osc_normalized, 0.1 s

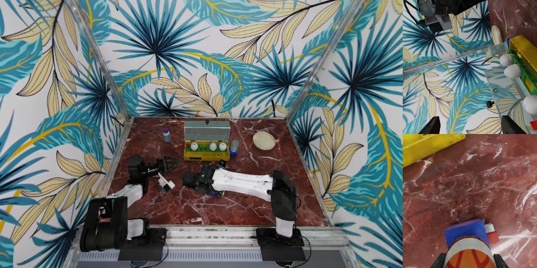R 207 -25 119, 44 -28 -85, -50 -87 3, 44. L 274 156 194, 35 -94 -4, 25 13 -96, 58. Camera -106 55 889, 62 -1 -78, 0 -100 1

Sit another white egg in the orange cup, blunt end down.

[0.004, 0.001, 0.001, -0.002, -0.007, 0.010, 0.13, 0.000, 0.000, 0.000, 0.000, 0.000, 0.000, -0.26]
